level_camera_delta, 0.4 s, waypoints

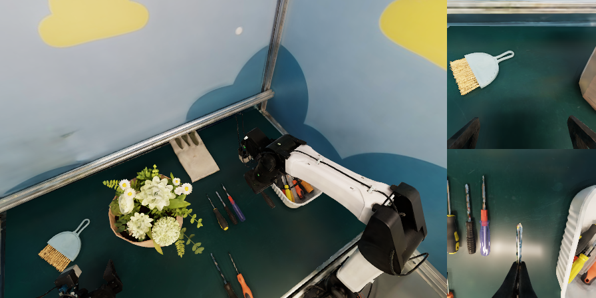R 118 643 311, -9 99 13, 84 1 54, 4. L -366 688 51, -40 43 81, 89 -3 45, 92. Camera 762, 1 82 58, 100 -1 0

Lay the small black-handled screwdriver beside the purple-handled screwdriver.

R447584501505507502496 L500500500
